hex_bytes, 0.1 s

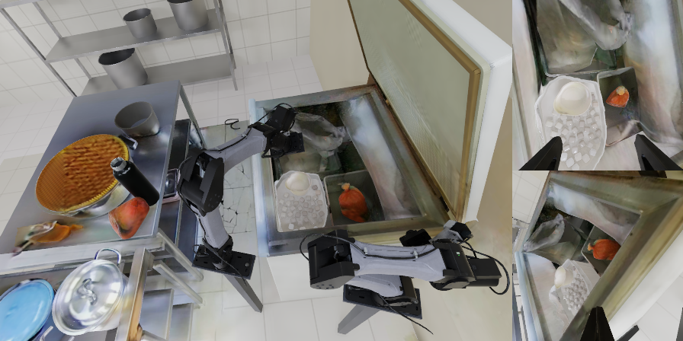R 340 765 300, 10 60 80, 54 64 -54, 0. L 34 741 639, 37 82 44, 93 -35 -11, 70. Camera 1243, -11 80 59, 99 14 0

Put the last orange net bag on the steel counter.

800800800800800800FFF7D48528657EF7E17F43EA
